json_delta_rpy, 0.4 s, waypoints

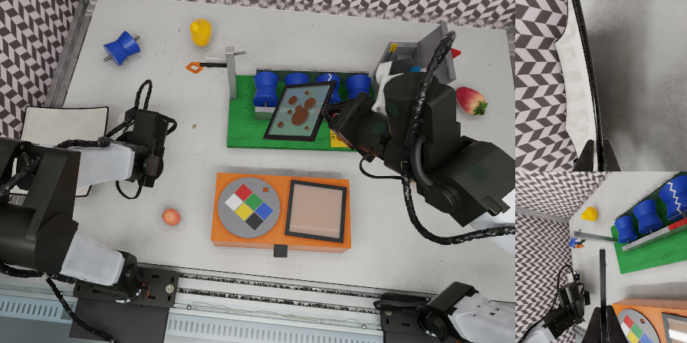R 291 -42 269, 60 56 -58, -12 -65 -75, 5. L 256 418 40, 24 81 -54, -2 -55 -83, 7. Camera -11 50 799, 33 2 -94, 10 -99 1

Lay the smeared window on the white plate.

{"right": {"position": {"x": 0.0, "y": 0.0, "z": -0.2}, "rotation": {"roll": 0.1, "pitch": 0.0, "yaw": 0.0}, "grip": 0.00}, "left": {"position": {"x": 3.4, "y": -0.8, "z": 32.4}, "rotation": {"roll": -1.8, "pitch": -0.6, "yaw": 0.4}, "grip": 0.00}}
